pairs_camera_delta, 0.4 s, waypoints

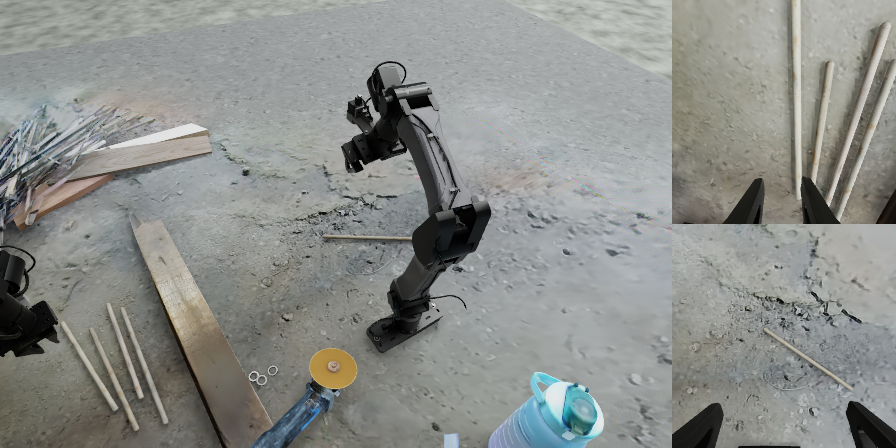R 70 -151 884, -26 27 93, 85 -39 35, 92. L -621 256 803, -5 63 77, 72 -51 47, 28. Camera 902, 0 -67 -74

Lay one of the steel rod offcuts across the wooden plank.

L: position x=+14 y=+13 z=+31 rotation rx=-3.3 ry=+0.4 rz=-4.5 grip=-1
